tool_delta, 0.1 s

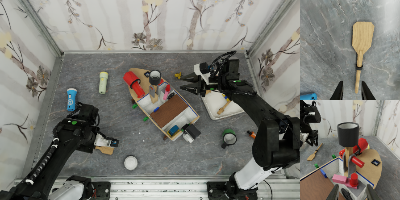R 138 642 400, -98 17 10, 11 0 99, 39. L -248 780 192, -7 99 7, -21 5 -98, 29. Camera 858, 0 89 45, 100 0 0

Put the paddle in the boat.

R500501500500500500501 L505512508493503500501
